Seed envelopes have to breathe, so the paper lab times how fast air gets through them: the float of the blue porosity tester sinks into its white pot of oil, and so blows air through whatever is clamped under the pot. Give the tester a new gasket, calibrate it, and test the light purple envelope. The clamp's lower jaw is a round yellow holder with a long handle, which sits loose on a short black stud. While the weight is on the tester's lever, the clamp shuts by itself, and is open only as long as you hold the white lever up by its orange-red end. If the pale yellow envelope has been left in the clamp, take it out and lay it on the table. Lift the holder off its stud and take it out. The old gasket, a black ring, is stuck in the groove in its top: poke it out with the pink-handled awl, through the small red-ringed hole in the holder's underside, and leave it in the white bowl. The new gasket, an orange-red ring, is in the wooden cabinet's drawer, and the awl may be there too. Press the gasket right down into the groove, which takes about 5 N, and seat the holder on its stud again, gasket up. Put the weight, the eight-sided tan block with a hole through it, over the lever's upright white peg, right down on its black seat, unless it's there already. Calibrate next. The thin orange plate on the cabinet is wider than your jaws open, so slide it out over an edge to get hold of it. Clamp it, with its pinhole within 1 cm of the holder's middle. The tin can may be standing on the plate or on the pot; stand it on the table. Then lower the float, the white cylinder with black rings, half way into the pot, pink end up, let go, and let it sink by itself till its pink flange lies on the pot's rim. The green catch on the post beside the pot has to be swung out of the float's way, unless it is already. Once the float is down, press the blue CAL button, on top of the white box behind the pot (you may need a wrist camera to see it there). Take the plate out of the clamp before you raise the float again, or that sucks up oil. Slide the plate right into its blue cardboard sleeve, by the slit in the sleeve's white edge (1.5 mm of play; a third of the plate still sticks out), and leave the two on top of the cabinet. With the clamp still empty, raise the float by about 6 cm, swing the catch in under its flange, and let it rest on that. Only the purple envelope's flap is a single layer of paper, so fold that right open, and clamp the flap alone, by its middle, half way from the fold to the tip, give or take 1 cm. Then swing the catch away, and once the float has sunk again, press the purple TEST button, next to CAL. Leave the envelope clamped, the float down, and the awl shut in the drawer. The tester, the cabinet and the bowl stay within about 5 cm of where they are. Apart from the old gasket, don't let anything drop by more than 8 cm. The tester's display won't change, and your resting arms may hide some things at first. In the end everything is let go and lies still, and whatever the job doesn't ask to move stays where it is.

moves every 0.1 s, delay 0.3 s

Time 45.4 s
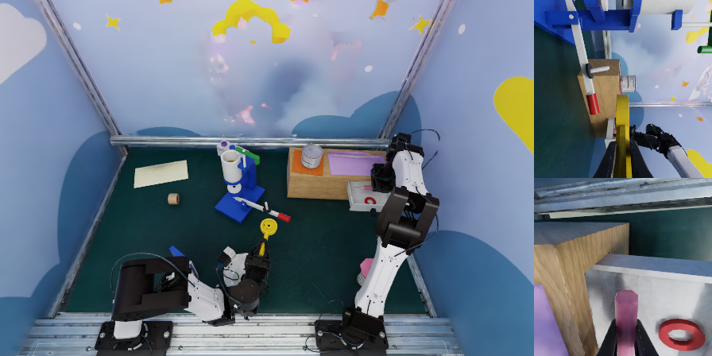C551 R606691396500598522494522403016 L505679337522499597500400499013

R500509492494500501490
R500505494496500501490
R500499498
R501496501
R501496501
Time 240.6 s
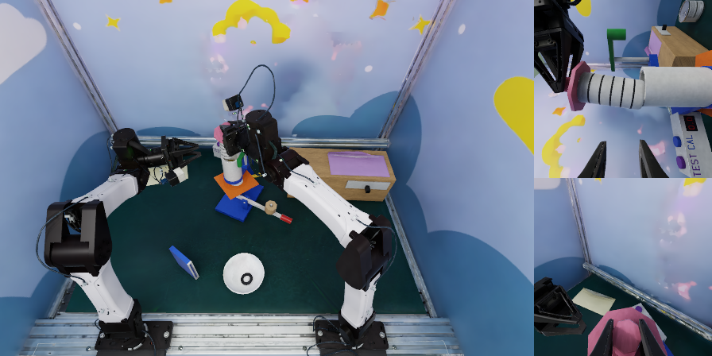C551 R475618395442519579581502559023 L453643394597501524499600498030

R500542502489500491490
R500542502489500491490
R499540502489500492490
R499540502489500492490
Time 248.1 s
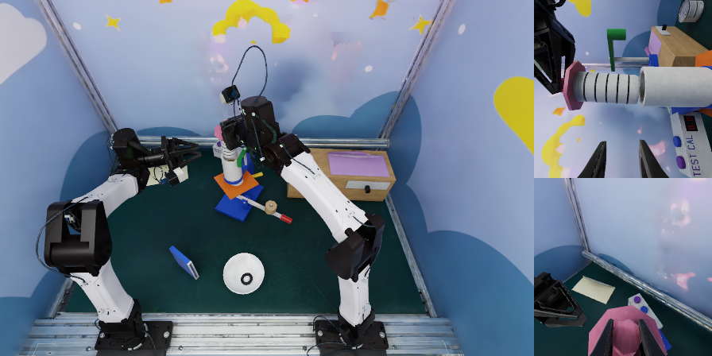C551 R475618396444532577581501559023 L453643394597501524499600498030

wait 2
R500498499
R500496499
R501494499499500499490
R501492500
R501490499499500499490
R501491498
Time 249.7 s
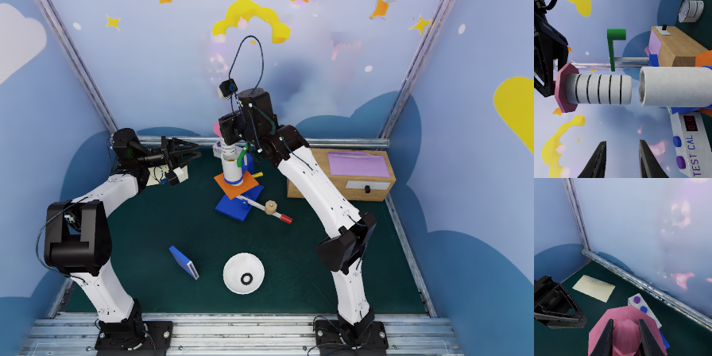C551 R474614397445535576581501559023 L453643394597501524499600498030

R503498498
R502498498
R502501498
R502502498
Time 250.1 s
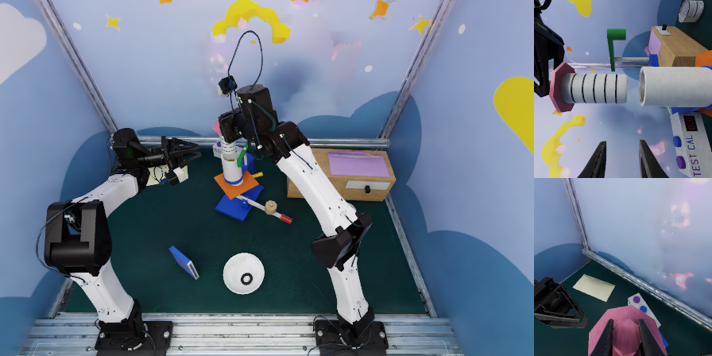C551 R474613397445536576581501559023 L453643394597501524499600498030

R502504499
R502506499
R502503498
R503493496
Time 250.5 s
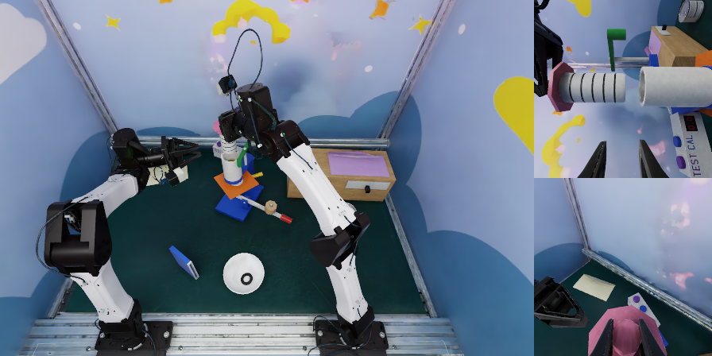C551 R474613397445537575581500559023 L453643394597501524499600498030

R505482494504500503490
R506476493505500504490
R506474493505500505490
R506476493505500505490
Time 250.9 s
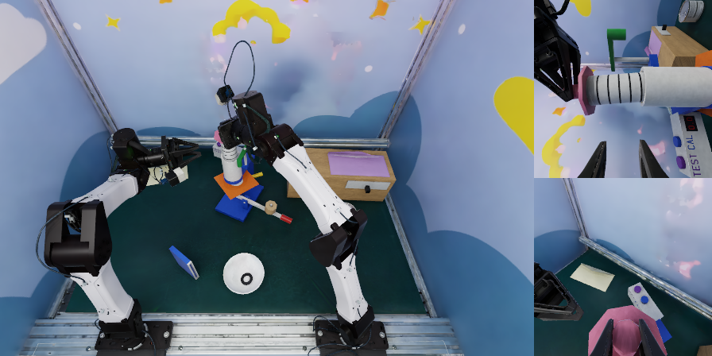C551 R473622398447544573581500559023 L453643394597501524499600498030

R506477493505500505490
R506478493505500505490
R506478493505500504490
R506478494505500504490
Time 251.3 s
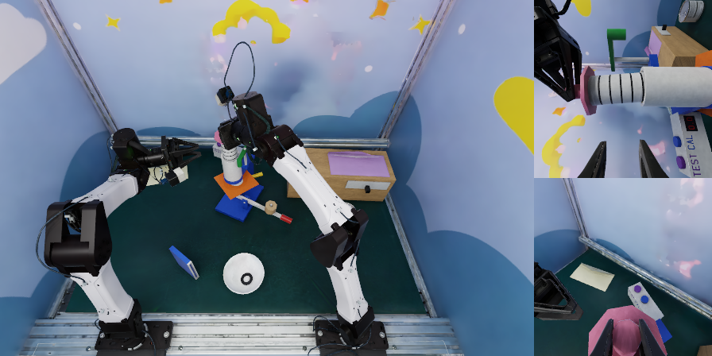C551 R473622398447543573581500559023 L453643394597501524499600498030

R506476494505500504490
R506476494505500504490
R505476494505500504490
R505476494505500504490
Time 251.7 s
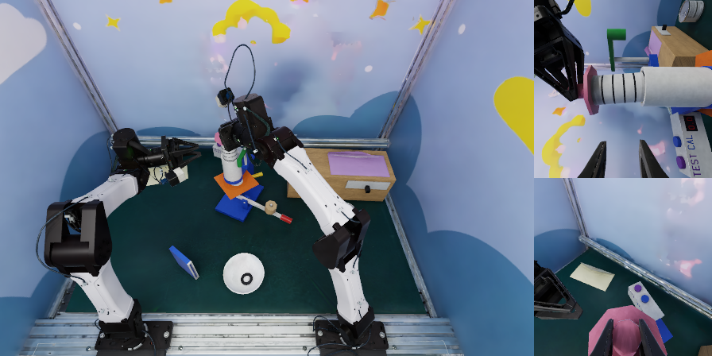C551 R473623398447543573581500559023 L453643394597501524499600498030

R505476494505500504490
R505478494504500504490
R504484495503500503490
R502493498
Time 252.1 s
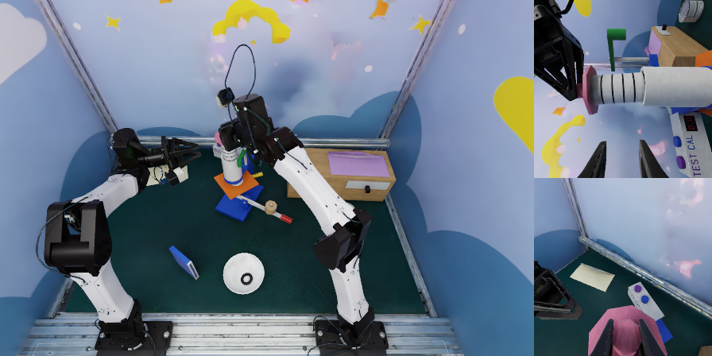C551 R473623398447543573581500559023 L453643394597501524499600498030

R500503501
R499509502
R499510502
R499510502
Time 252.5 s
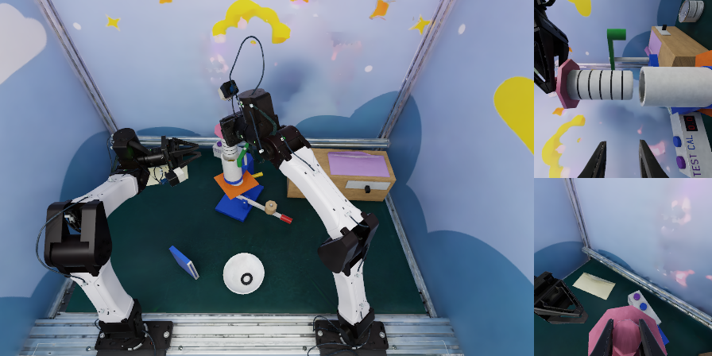C551 R475615396445536575581501559023 L453643394597501524499600498030

R499508502
R499506502
R499506502
R499505502
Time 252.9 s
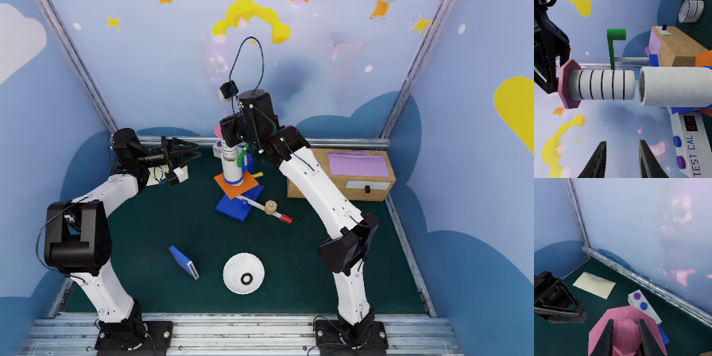C551 R475616396445536575581501559023 L453643394597501524499600498030

R499506502
R499505502
R499504502
R500503501
hold
R501496500
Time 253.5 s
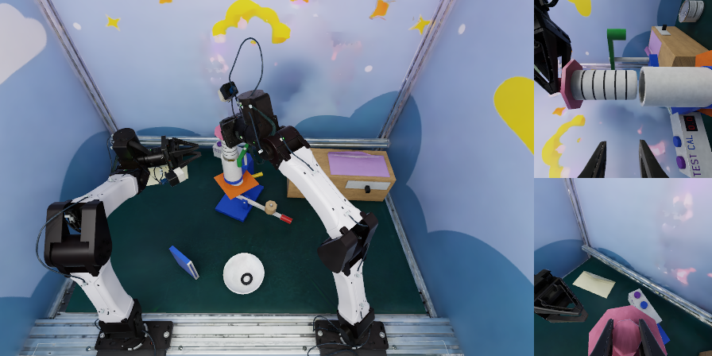C551 R475616396445537575581501559023 L453643394597501524499600498030

R500496499
R500496499
R500496499
R500496499
R500496499
R500497499
R500497499
R500498500
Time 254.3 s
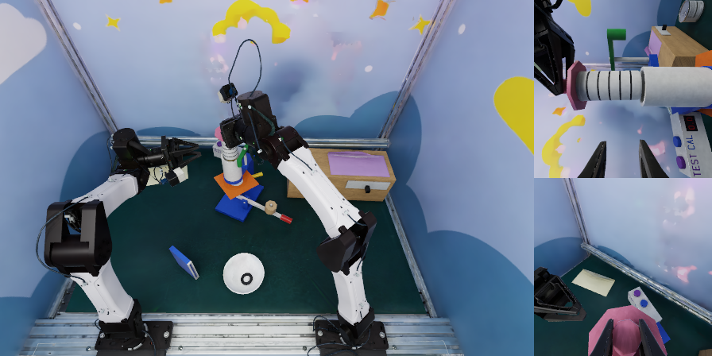C551 R475618396446539575581501559023 L453643394597501524499600498030

R500498500
R500498500
R500499500501500501490
hold
hold
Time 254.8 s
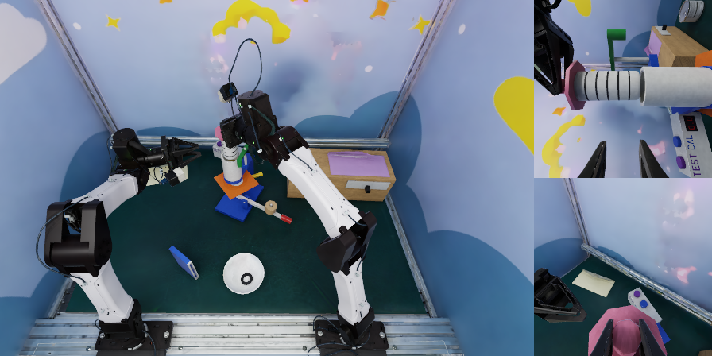C551 R475617396446538575581501559023 L453643394597501524499600498030

R501501500
R501501499
R502500498
R502495497
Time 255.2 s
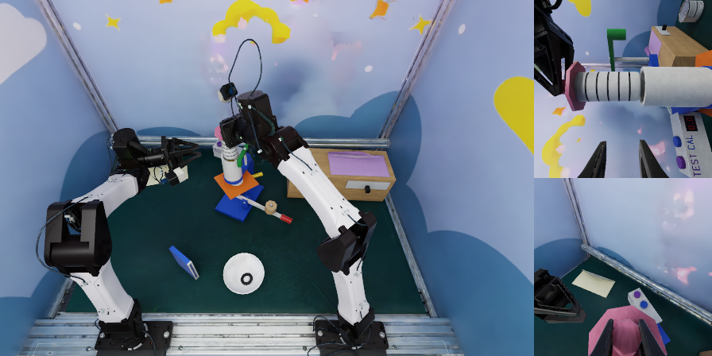C551 R475618397446538575581501559023 L453643394597501524499600498030

R503492497503500502490
R503490497503500502490
R503491496503500502490
R502491497503500502490
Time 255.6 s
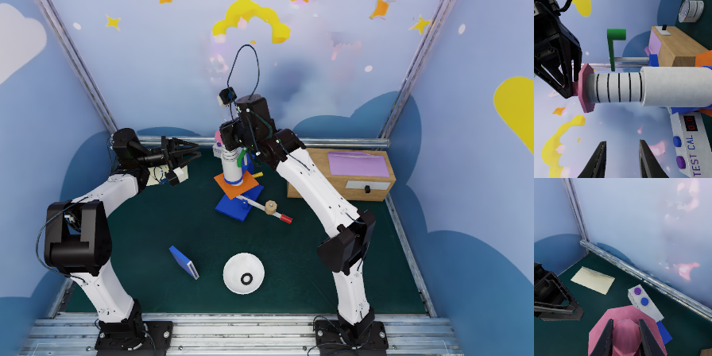C551 R474622397446540574581501559023 L453643394597501524499600498030

R502493497503500502490
R502493497
R502493497
R502493497
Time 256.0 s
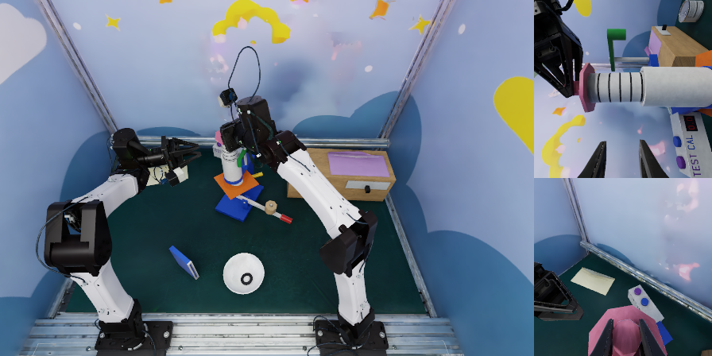C551 R474622397446539574581501559023 L453643394597501524499600498030

R502493497
R502492498
R502491498
R502491498
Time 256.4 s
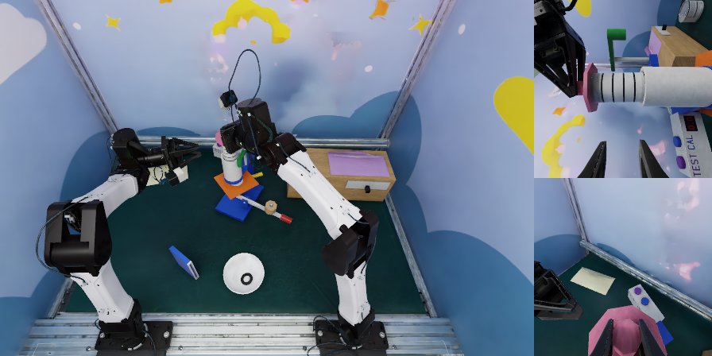C551 R474623397446539575581501559023 L453643394597501524499600498030

R502490497
R502490498
R502491498
R502493498
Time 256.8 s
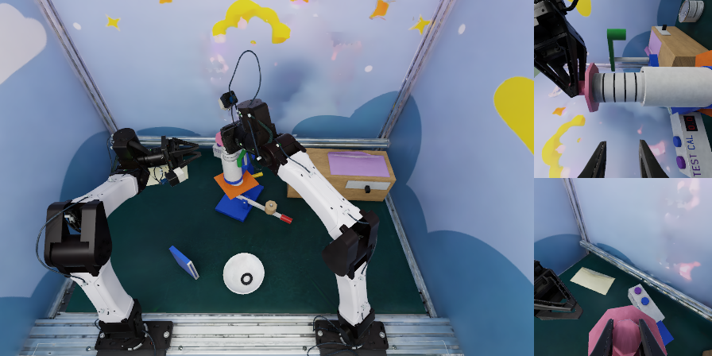C551 R474624397446538575581501559023 L453643394597501524499600498030

R501496499
hold
R500503500
R500503501
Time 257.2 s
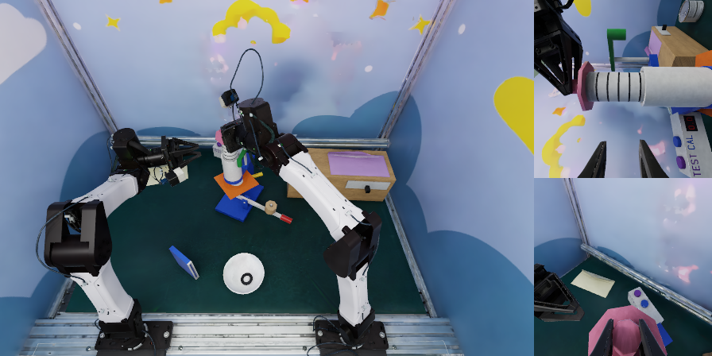C551 R475621396445536575581501559023 L453643394597501524499600498030

R500504500
R500504500
R500504501
R500503500
hold
R500502500
R500502500
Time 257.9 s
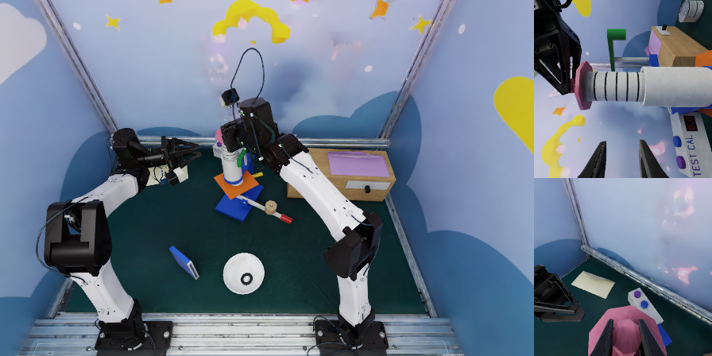C551 R475620396445535576581501559023 L453643394597501524499600498030

R500506500
R499509500
R500511501
R500507500
R500502499
R501499499
R501498499
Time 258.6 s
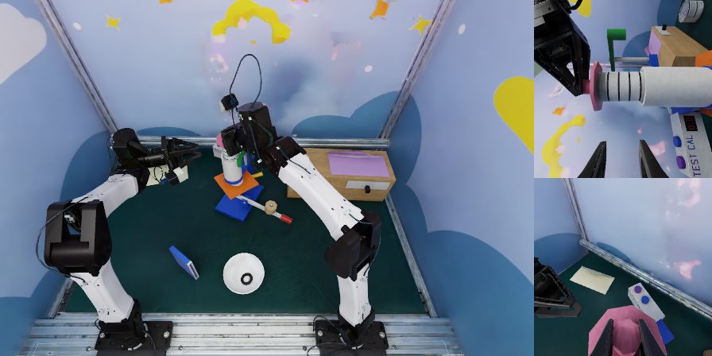C551 R475626397446539575581501559023 L453643394597501524499600498030

R501499499
R501498499
R500500499
R500503500
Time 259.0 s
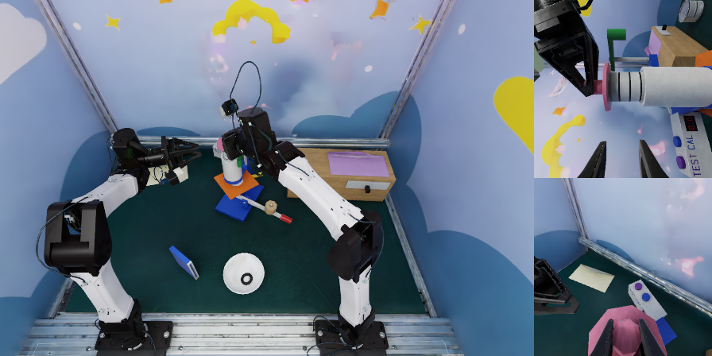C551 R475629397446538575581501559023 L453643394597501524499600498030

R500505500
R500504500
R500503500
R500502500
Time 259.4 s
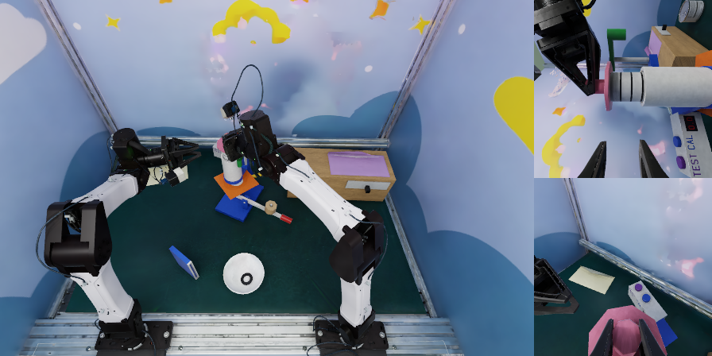C551 R475630396445536575581501559023 L453643394597501524499600498030

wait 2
R500502500499500499523
R500501500499500500523
R500502500499500500521
R500504499
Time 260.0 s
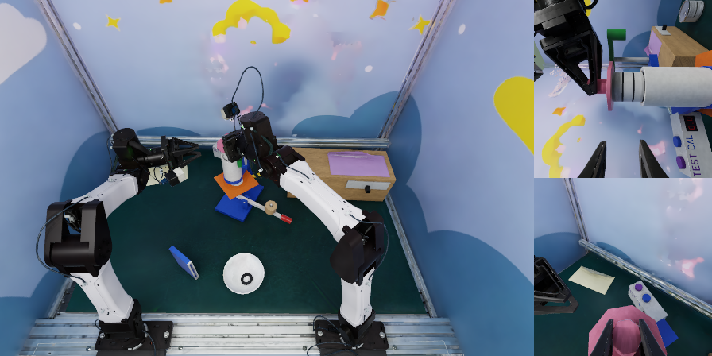C551 R475630396445536575581501559024 L453643394597501524499600498030

R500506499
R500506500
R504494492498498498500
R508482484497497497500
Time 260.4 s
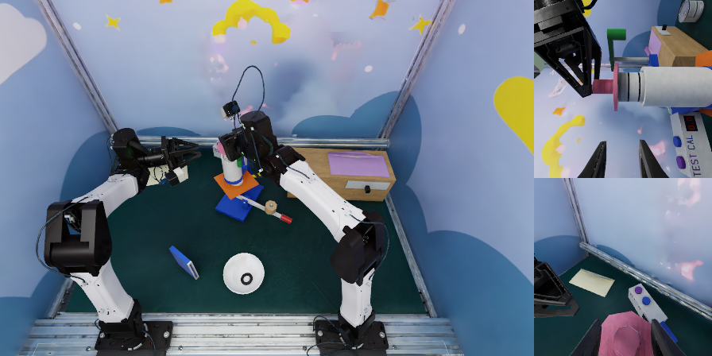C551 R475629397445534576581501559045 L453643394597501524499600498030

R509476482498497498500
R517480474499495498500
R524493467500493497500
R523506470498493496500
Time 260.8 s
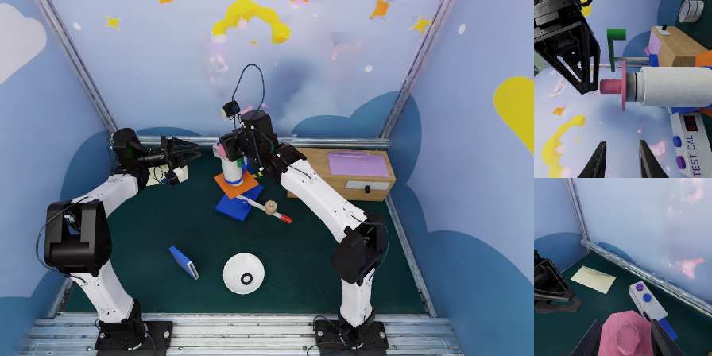C551 R475627395444536575580501560045 L453643394597501524499600498030

R521506471501491498500 L498502505495496500500
R517501471504490500500 L495504509490493499500
R517500469506488502500 L493506512487491498500
R520502473507488503500 L491505514484490498495
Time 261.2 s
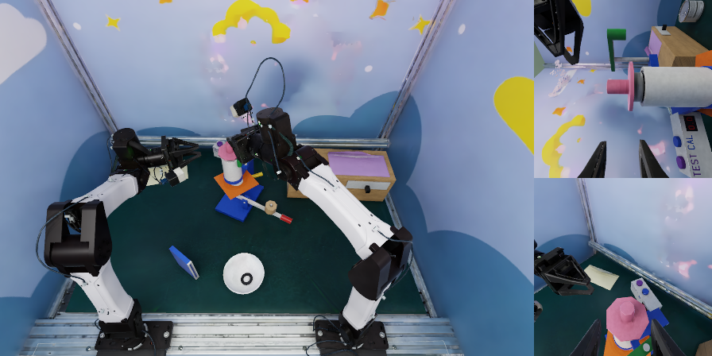C551 R483620385440534572577501563045 L453643394597501524499600498030

R523509478507488503500 L490504515483489498495
R523519483505489501500 L490504515482489498500
R521528488503489500500 L489501515482489497494
R519532491503488500500 L487498515483489497494
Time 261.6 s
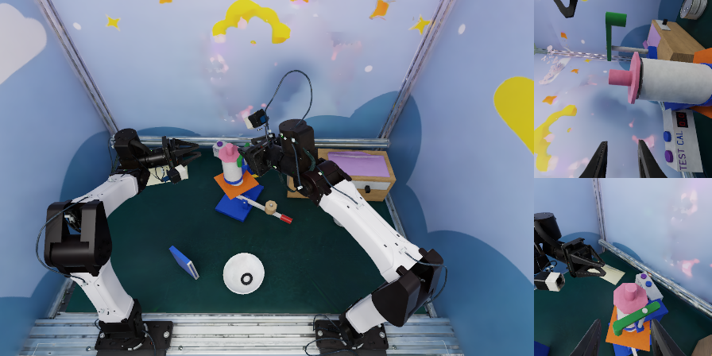C551 R492620375433530568571500570045 L452646397595504530501599486027

R519533492503488500500 L487498515483489497500
R519533492503488500500 L488498514483489498493
R519531490504487500500 L489499514482489498493
R519531490505487500500 L489500514482489498500
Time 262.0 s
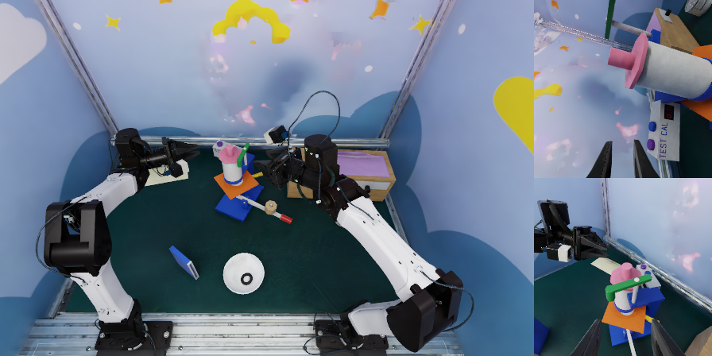C551 R502629372428529564566499575045 L450649401592508538505595469020

R521532491505488500500 L489501514482489497500
R522532492506489500500 L489503514482490497500
R523532493506489500500 L489505514481490497500
R520535494505490500506 L491506514482490497493
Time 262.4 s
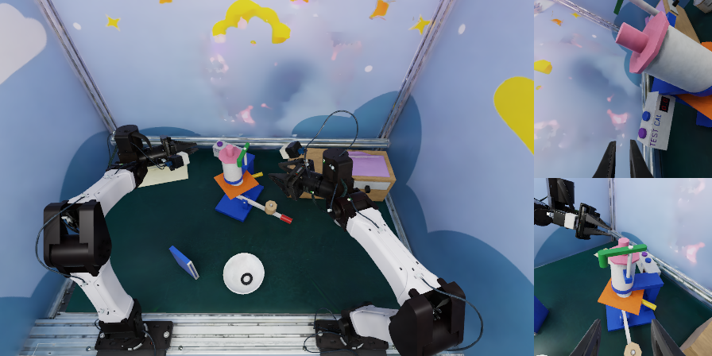C551 R511639370424528559561498579045 L448649404588514545509589455013

R516538495504490500506 L493510515481490497493
R513541495503490500500 L495514516480490497500
R508535497501491500500 L496514514484492498500
R506539501499493500509 L499514514484492498496
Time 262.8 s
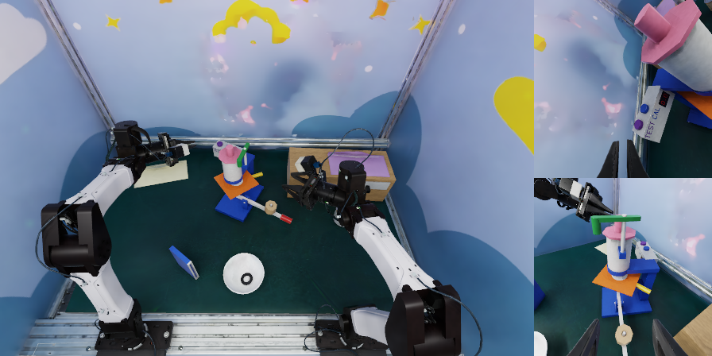C551 R521649369421525556556495582049 L446649406584519551516581444005

R504542503499495500509 L504515514483492498500
R505550505497497500505 L508515515482491497500
R504541504497498500500 L507512512486493498500
R498539502499496500511 L510515513483492498500
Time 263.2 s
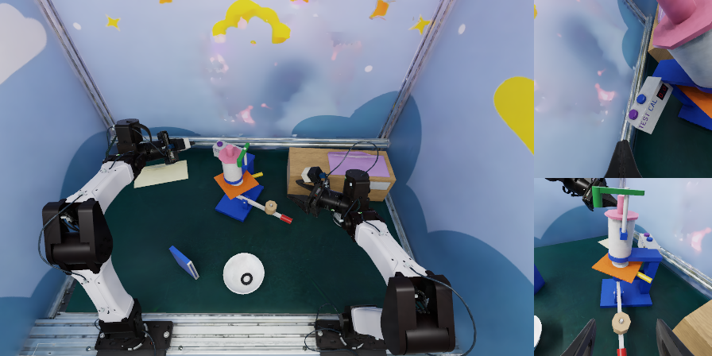C551 R525657369418524552552494585055 L445651409580525554522573435000

R493540499500494500511 L514517516480490497500
R492537497499494500506 L513515515483491497500
R490542496498493500510 L515519514480490497500
R488541495500492501510 L514520515478489497500
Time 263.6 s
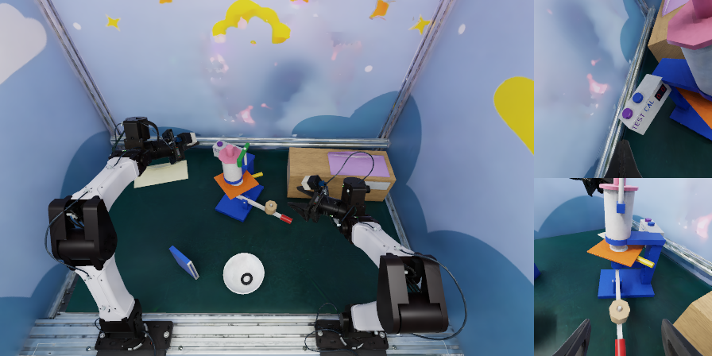C551 R526669370418525551552495585064 L447654412577532556527563427000

R489536495500493501505 L510516513482490498500
R490541493497494501509 L512518512481490498500
R491540495497494501509 L513520511478489498500
R492536495497495500505 L511516512482490498500
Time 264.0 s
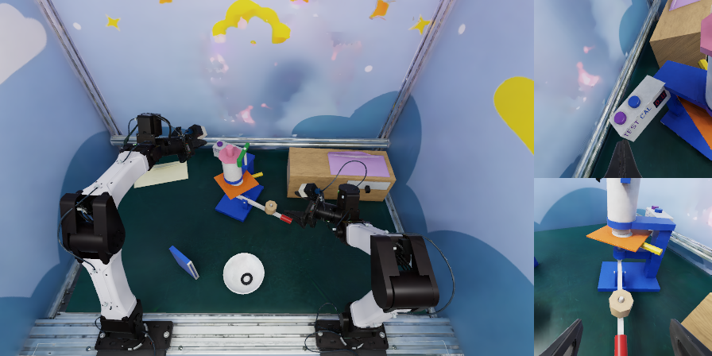C551 R525679371416525548549495587079 L453657415573540556535549420000

R493537494496496500500 L515513515484491498500
R493533494497496500500 L517510519486490498500
R493535496497497500500 L524509526491493497500
R494537495495498500500 L528513525495496497500
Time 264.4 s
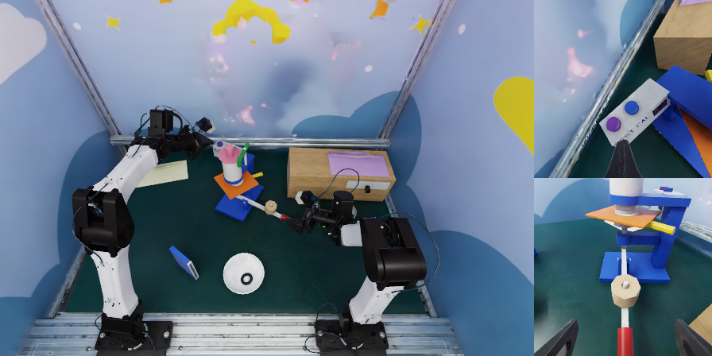C551 R524691372415526545546497589087 L458660418568549555544533416000

R495528494496498500500 L521515517496498498500
R496523498498498500500 L517518513498500499500
R496520501 L514516510
R496520502498499500500 L514514510501502499500
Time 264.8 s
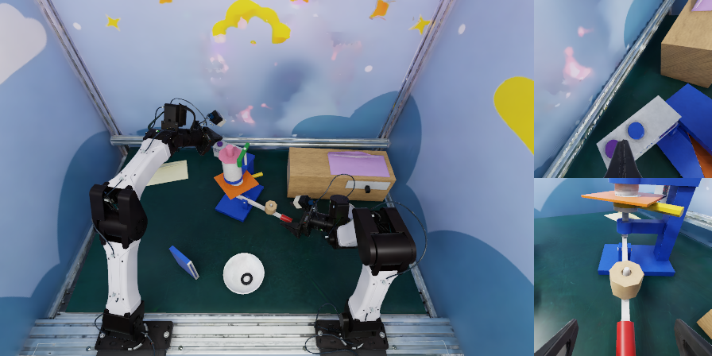C551 R523699372414526544545498589087 L466661425566551555549526417000

R498520501497499501494 L512508509502502499500
R499519499497499501494 L509503507503502499500
R499520498496499501500 L506498505503502499500
R500520497495498501500 L505495504503502499500
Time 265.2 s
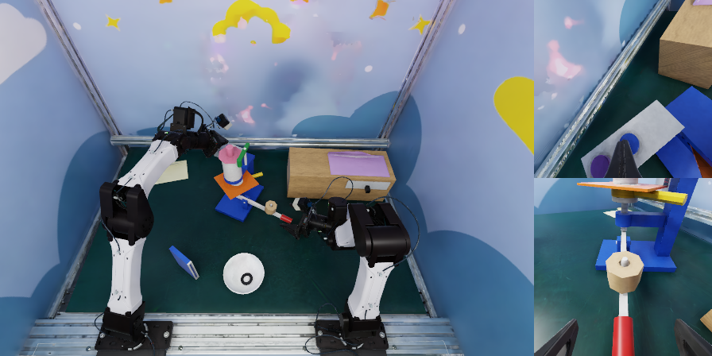C551 R523702373414526544545497589086 L470666426566553553548523416000

R500519496494498501500 L505495504503503499500
R500518496494498501500 L505495503503503499500
R499515493494498501500 L505498502502503499500
R498513491494498501500 L504501502502503499500
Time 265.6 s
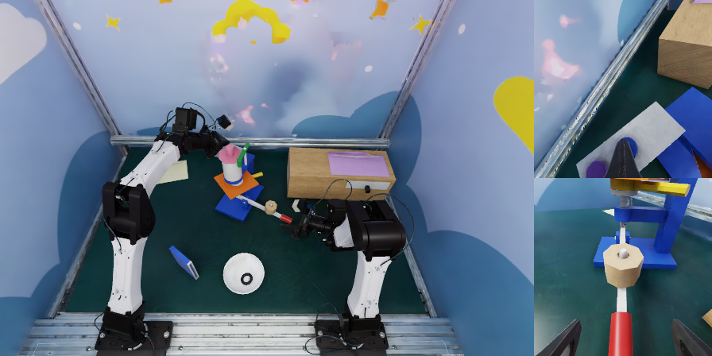C551 R523705374414526544545496589082 L471667426566553552548523415000

R498512491494498501500 L504501502502503499500
R498512491494499501500 L504501502502503499500
R498512491494499501500 L504501502
R498512491494499501500 L503501502
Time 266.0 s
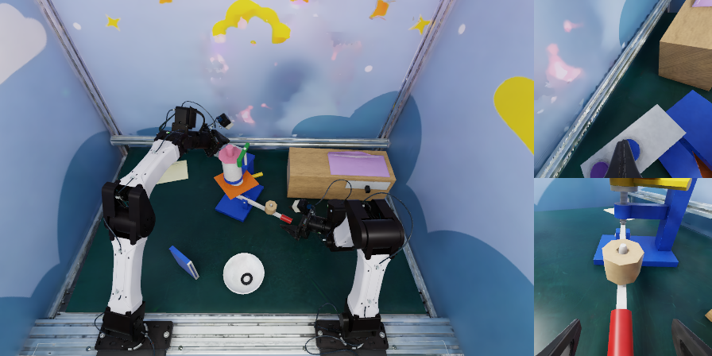C551 R523706374414526544545498589082 L471666427566553553548524416000

R498513491494498501500 L503500502
R498514491493498501500 L502499502
R499513491493499500500 L501498501
R499511493494499500500 L501498501
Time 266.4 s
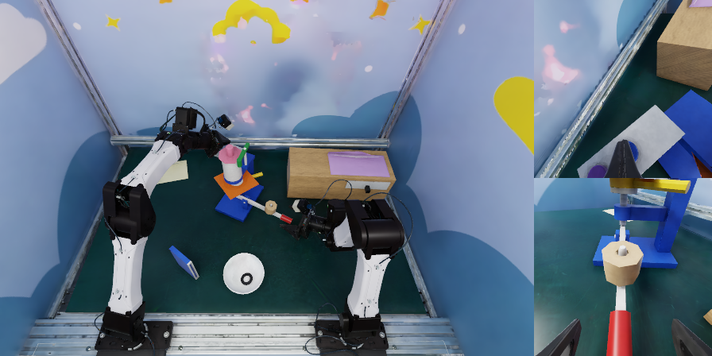C551 R523706374414525544545497589082 L471666427568552552547524415000

R499507495496499500500
R500504498
R500502499
hold
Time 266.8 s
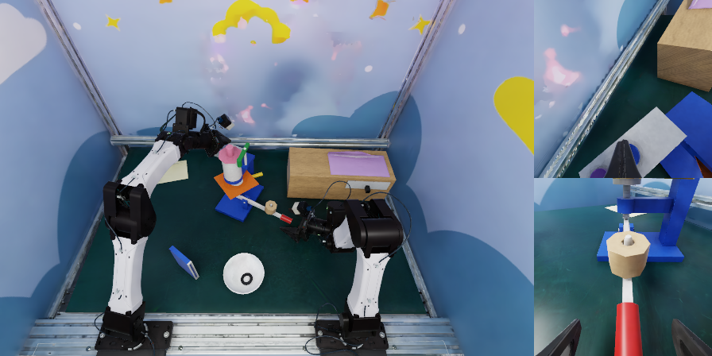C551 R523708372413527542544501590082 L472666427568551552546525415000

hold
hold
R500498502
R500498502
